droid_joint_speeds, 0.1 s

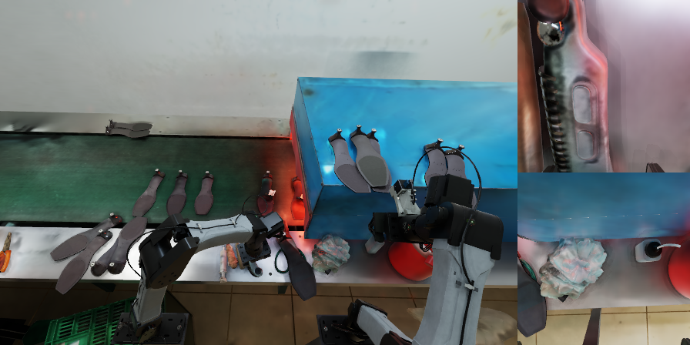R joints -23 62 90 -92 -10 -18, 187 -356 314, 47 -1 -88, -3 -100 0, 92. L joints -56 115 81 -54 0 -77, 209 0 34, 1 -2 -100, 37 -93 2, 51. Camera -109 2 856, 67 -1 -75, 0 -100 2

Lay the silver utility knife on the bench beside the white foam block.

[0.00, 0.00, 0.00, 0.00, 0.00, 0.00, 0.00, 0.01, 0.02, 0.00, -0.01, 0.00, 0.02, 0.44]
